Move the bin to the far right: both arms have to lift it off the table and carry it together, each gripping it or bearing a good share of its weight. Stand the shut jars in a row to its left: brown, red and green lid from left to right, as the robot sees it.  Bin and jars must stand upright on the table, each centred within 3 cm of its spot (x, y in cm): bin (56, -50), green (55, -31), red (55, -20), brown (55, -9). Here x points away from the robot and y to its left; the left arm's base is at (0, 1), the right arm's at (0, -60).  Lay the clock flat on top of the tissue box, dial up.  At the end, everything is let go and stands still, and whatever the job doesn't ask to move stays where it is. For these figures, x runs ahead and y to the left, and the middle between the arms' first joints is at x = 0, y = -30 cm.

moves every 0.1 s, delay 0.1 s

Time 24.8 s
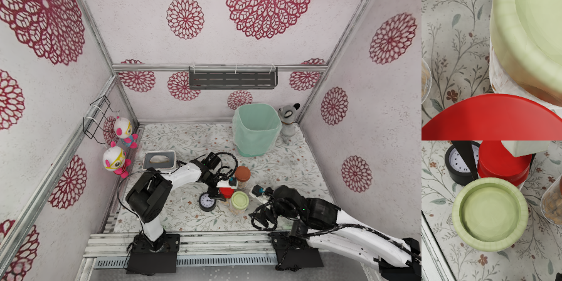C551 R547685313442574534550500587093 L522706334564574480473497404074

L499467502
L501461500
L502461498500501496490
L502463497500502495490
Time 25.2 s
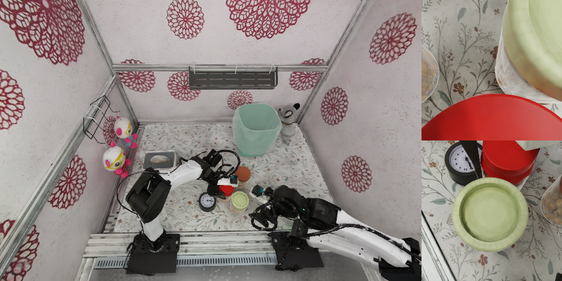C551 R547685313442574534550500587093 L521704336560578482475497403074

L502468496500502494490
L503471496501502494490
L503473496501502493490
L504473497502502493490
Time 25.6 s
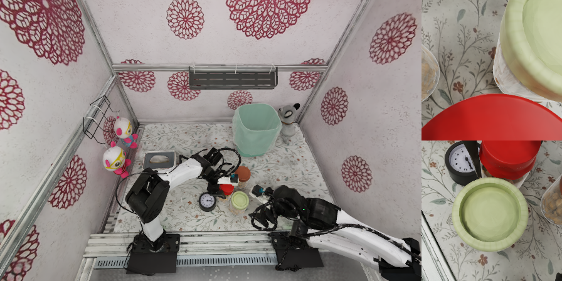C551 R547685313442574534550500587093 L521702336559579481475495403074

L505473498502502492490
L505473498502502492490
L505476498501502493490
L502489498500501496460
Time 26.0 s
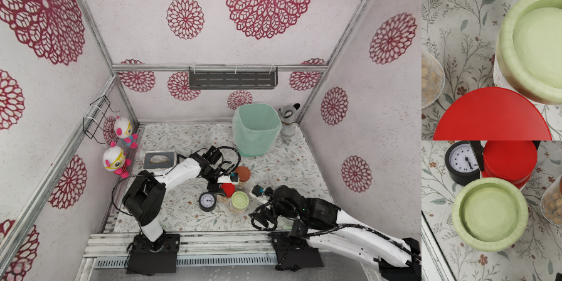C551 R547685313442574534550500587093 L521696336562576483475499403065

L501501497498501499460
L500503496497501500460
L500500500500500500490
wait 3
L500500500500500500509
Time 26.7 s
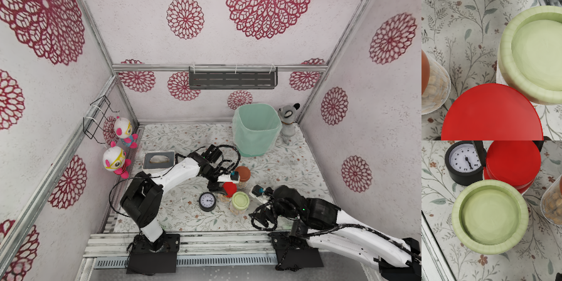C551 R547685313442574534550500587093 L522694336564575483474500403065

hold
L500500500500500500514
hold
L500500500500500500496
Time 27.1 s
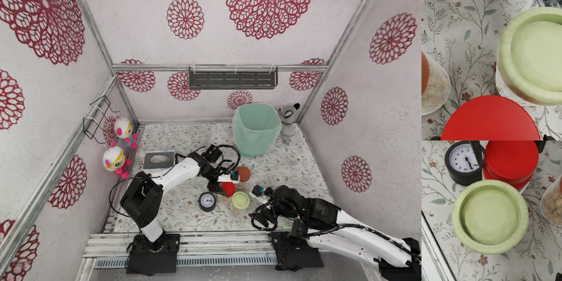C551 R547685313442574534550500587093 L522694336564575483474500404074

L499501501501500501492
hold
L499501501
L499501502
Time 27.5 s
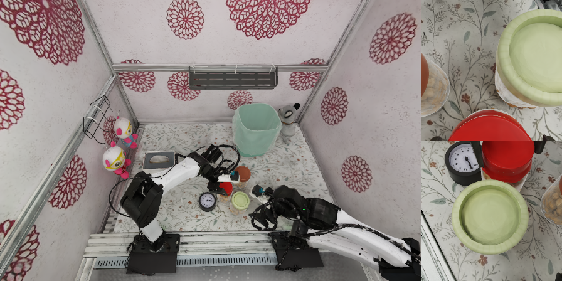C551 R547685313442574534550500587093 L522694335564575482473500404069

L499501502
L499501502
L499501501500499501524
L499502501500499501524
L499502501500499501513
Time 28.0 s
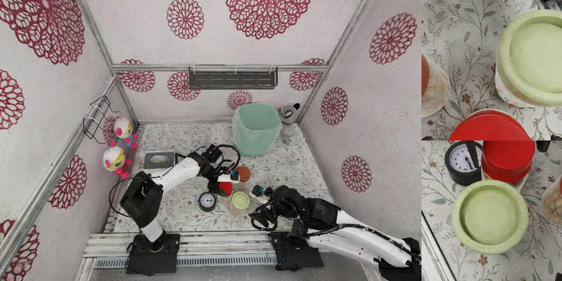C551 R547685313442574534550500587093 L522693335564575482473500404086

hold
hold
hold
hold
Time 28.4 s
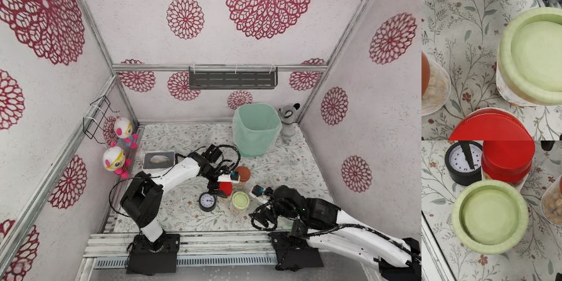C551 R547685313442574534550500587093 L522694336564575483473501404093

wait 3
L500506500
L499510500
L498520500
L497529500498500500500
L497533500
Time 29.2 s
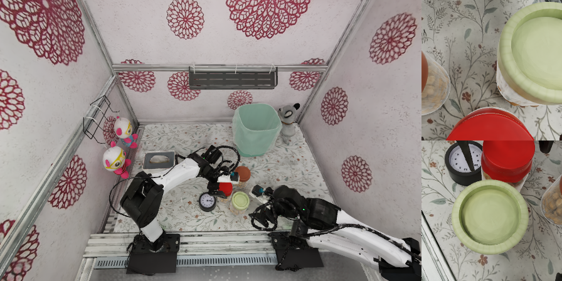C551 R547685313442574534550500587093 L522696335564575483474501404093

L497533502
L498526503
L499519504
L500512504
